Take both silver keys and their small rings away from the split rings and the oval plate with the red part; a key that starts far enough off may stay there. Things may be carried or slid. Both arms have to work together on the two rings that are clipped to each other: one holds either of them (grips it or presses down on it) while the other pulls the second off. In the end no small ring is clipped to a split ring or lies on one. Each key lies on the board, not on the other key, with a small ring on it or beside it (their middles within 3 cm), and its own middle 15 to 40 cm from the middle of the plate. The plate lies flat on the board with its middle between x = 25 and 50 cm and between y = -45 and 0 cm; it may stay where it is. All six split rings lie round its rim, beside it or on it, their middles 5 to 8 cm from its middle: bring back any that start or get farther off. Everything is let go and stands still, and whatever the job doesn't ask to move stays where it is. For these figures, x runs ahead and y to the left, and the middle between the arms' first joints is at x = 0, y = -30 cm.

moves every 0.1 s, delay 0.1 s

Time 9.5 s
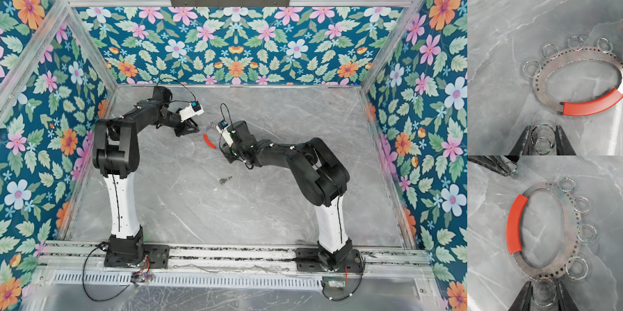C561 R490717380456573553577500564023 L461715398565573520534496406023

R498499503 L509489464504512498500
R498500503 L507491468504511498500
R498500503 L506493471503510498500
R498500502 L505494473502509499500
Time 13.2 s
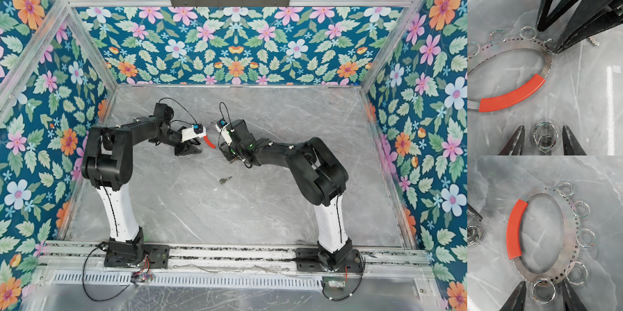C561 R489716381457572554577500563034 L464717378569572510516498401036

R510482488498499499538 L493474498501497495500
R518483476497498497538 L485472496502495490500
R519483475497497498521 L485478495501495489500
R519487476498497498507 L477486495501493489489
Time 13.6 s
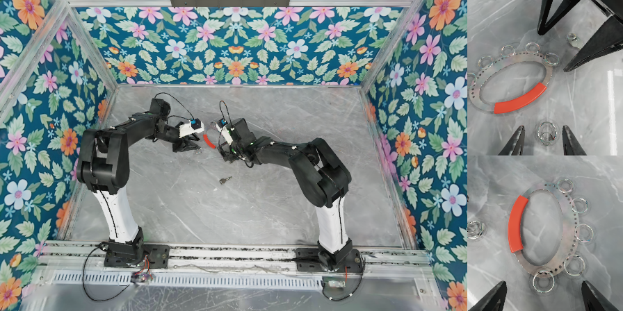C561 R491714379458575551577500563070 L463709378572568512517500401036

R516494479499497499507 L477493496501494489490
R516502479498497498500 L477495495501495489494
R514502481498497498500 L479493497503495490500
R510496486499497499500 L484493497503497492500
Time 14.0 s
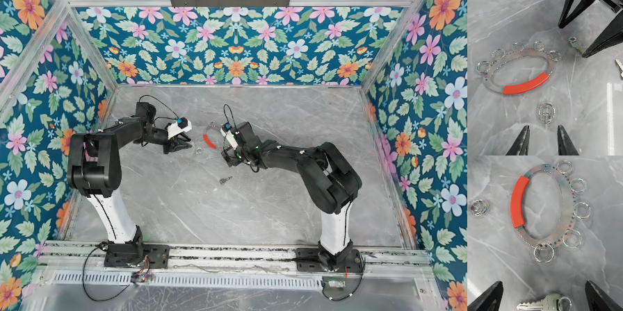C561 R496715373460578549577500563077 L456707376578561517524497403026

R508493488500497500500 L488493497503498493500
R507492489501497501500 L490493499503499494500
R506493491501497501500 L490496497503498494500
R504492493501497501500 L489497496503497494500
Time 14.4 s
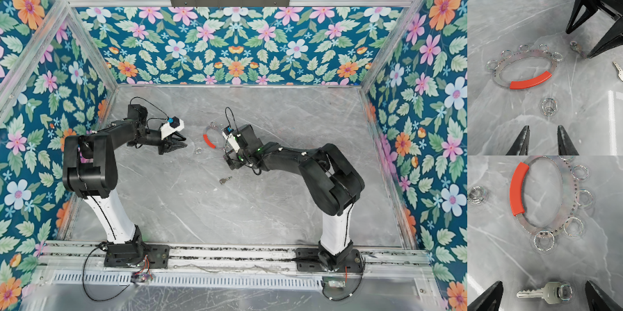C561 R498716370461579547577500564077 L452705376581555521526498403026

R502490496502497501500 L489498496503497493500
R502490496502497501500 L490497498503497493500
R502490496502497501500 L493497500503497495500
R502490496502497501500 L496498499502498497500
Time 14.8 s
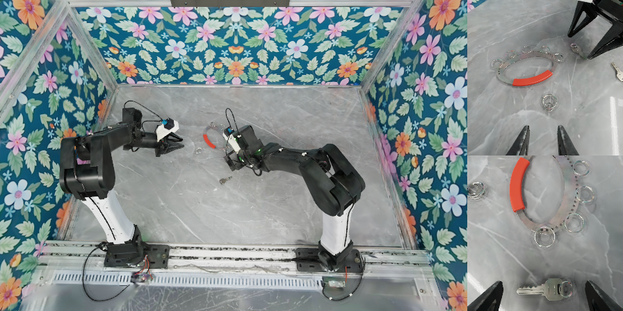C561 R498716370461579547577500564077 L449705375583550524528498404026

R502491497502498501500 L497498499
R501494498 L497498500
L497499499
R501502499 L497500499
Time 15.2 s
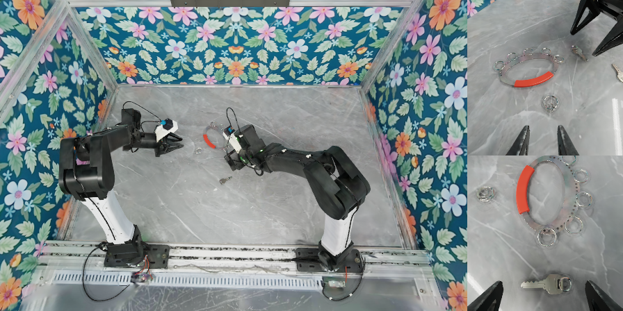C561 R498713369459578548575499566077 L450704376584549524528499404026

R501502500 L497500499
L498500499
hold
hold
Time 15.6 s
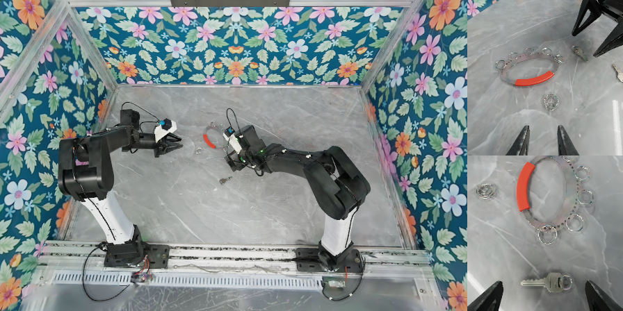C561 R498714369459578547575499566077 L449704375584548525529499404026

hold
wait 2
R499505501500499501500
R500509501
R500513500
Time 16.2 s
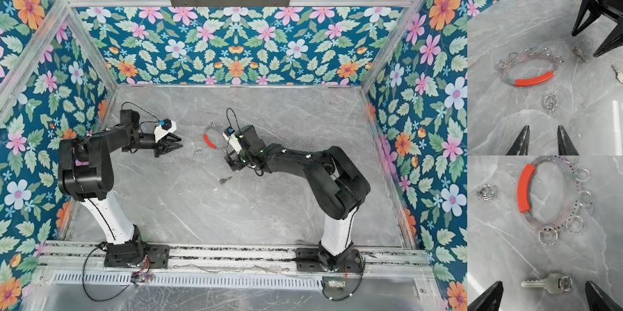C561 R498713369459577548575499566077 L449704375584548525530499404026

R501513499
R501515500
R501517500498499498500
R502520500498499498500
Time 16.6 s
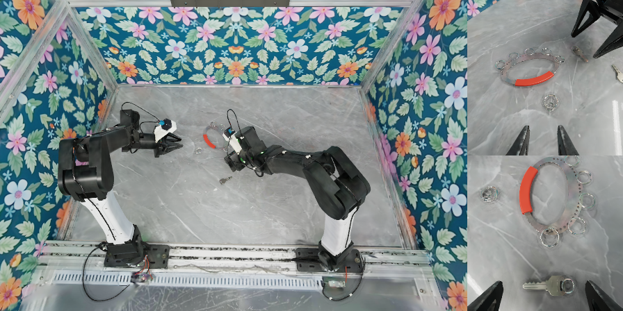C561 R497714369457576549574500567077 L449704375584548525530499404026

R503522499498499498500
R503522499498499498500
R503518499498500498500
R502515500
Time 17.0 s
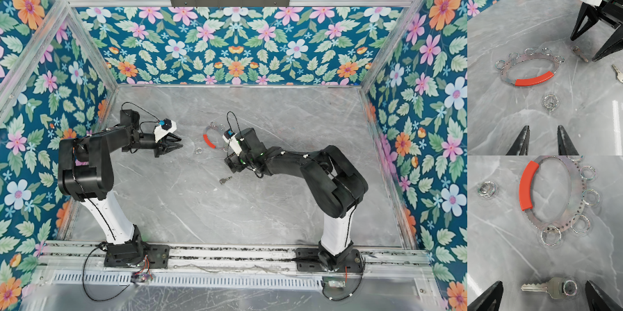C561 R497716369457576548574499568077 L449704375584548525530499404026

R503513500
R503514499497500498500
R503514499497500498500
R503514499497500498500
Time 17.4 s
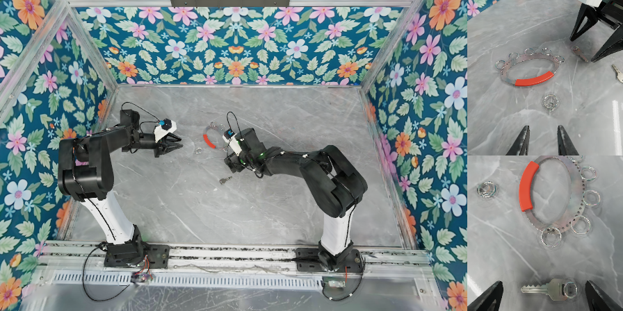C561 R497716369457576548574499568077 L449704375584548525530499404026

R503512499
R502507500
R501502500
hold
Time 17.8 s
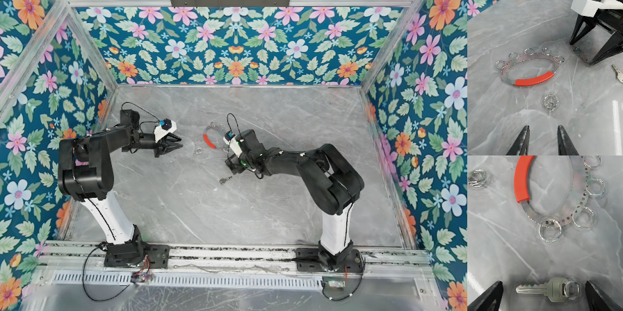C561 R498720369458578546574500567077 L449704375584548525530499404026

hold
hold
R500500500500500500464
R500500500500500500464
R500500500500500500481
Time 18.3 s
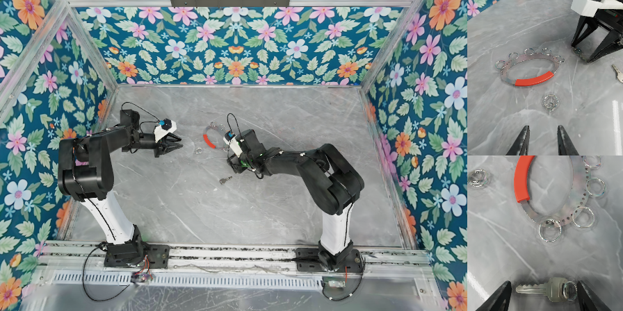C561 R498720369457578546574500568043 L449704375584548525530499404026

hold
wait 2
R499494501
R498487503
R498483503
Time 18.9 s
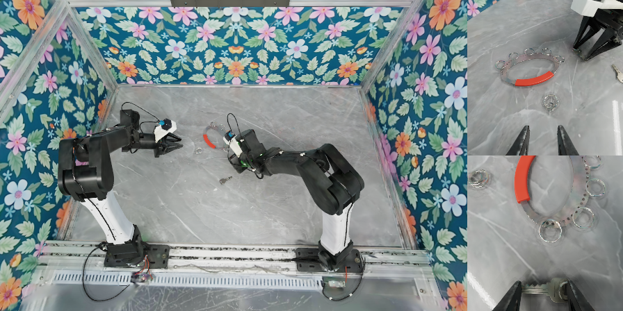C561 R498720369458578546574500568042 L449704375584548525530499404026

R498478503
R505477495
R513476487
R517479483
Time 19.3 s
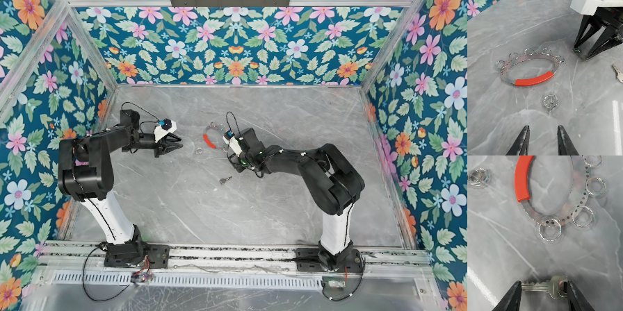C561 R499718368459579545574500568042 L449704375584548525530499404026

R518485482
R514492485
R511494488
R505491494503500502500
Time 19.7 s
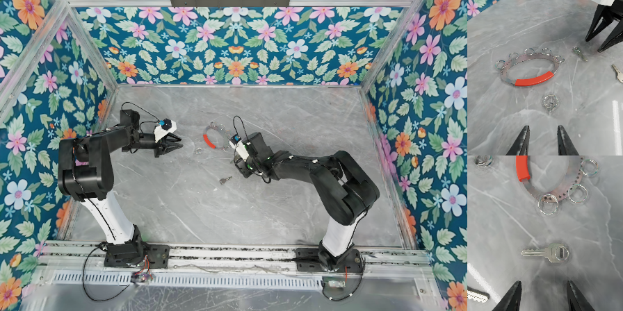C561 R505718362460580544574500567042 L449704375584548525530499404026

R501489499504500503500
R498490502505500504500
R499493502504500503500
R499494501504500503500
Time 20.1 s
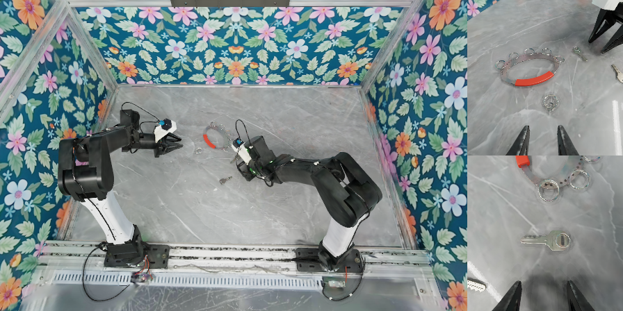C561 R506719360460580544574500567042 L449704375584548525530499404026

R499495502504500503500
R499496502503500503500
R499495502503500502500
R498494503503500502500
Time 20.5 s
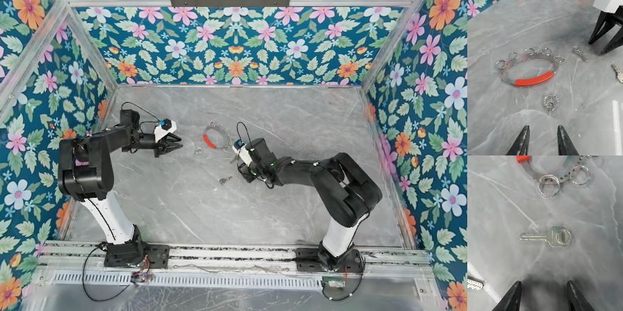C561 R507720360459579545574500567042 L449704375584548525530499404026

R498494502
R499495501
R499495501
R499495501
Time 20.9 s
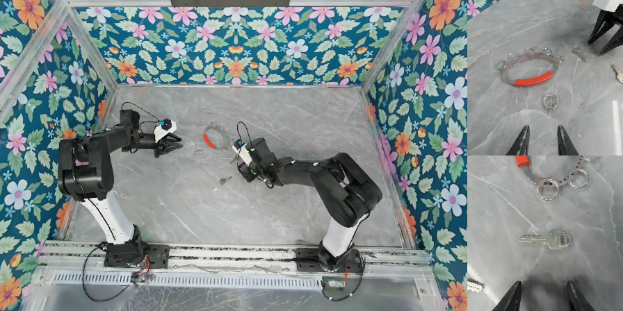C561 R507720360459579546574500567042 L449704375584548525530499404026

R499495501
R499495501
R499495501
R499495501
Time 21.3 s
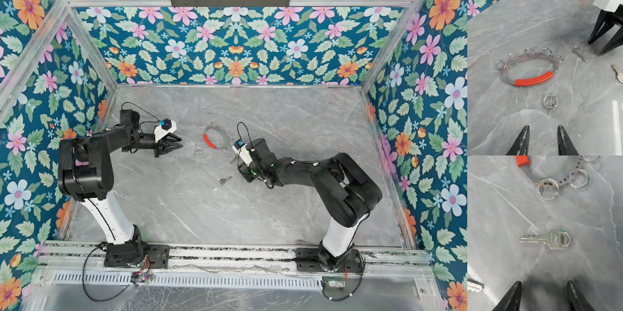C561 R507720360458578546574500567042 L449704375584548525530499404026

R499495501
R499496501
R499497500
hold
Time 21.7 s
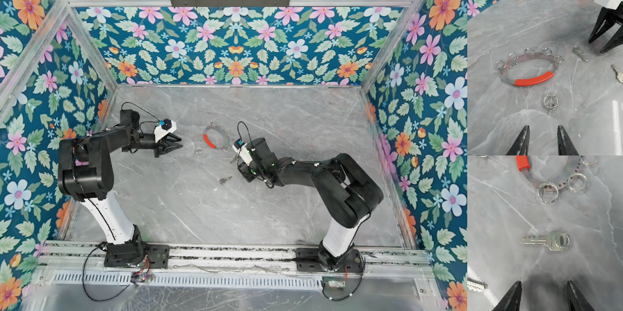C561 R506719360458578547574500567042 L449704375584548525530499404026

hold
hold
hold
R499495502500501500526
R497490504500502500526
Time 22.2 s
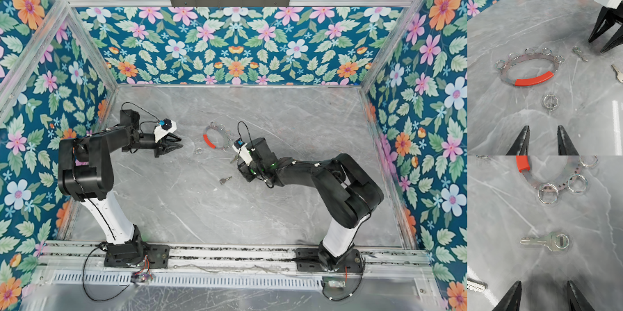C561 R506719360458578547574500567054 L449704375584548525530499404026

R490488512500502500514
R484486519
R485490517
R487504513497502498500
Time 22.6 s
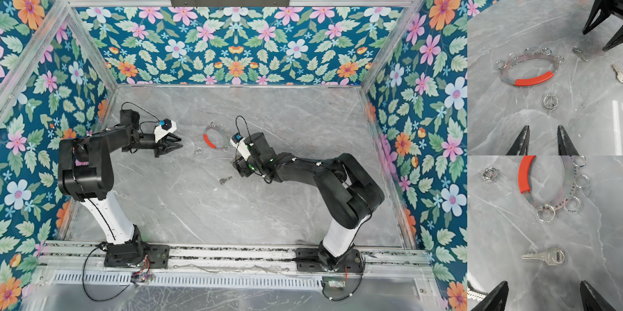C561 R502711366455574551574499567067 L449704375584548525530499404026

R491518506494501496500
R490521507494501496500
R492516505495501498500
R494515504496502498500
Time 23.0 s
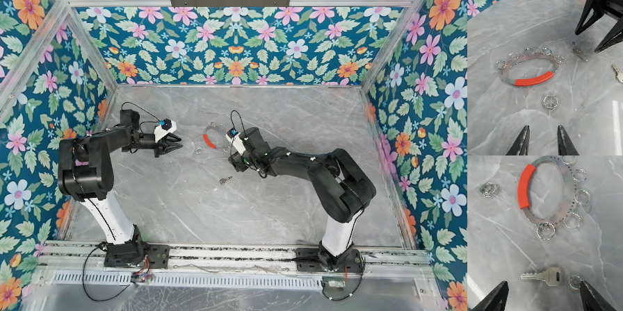C561 R500713368457576549574499567067 L449704375584548525530499404026

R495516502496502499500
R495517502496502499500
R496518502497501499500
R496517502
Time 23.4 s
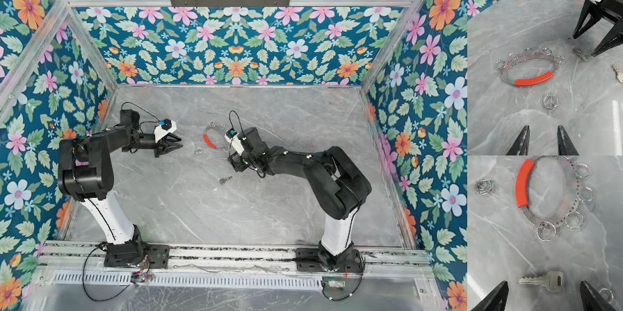C561 R500716368458577548574499567067 L449704375584548525530499404026

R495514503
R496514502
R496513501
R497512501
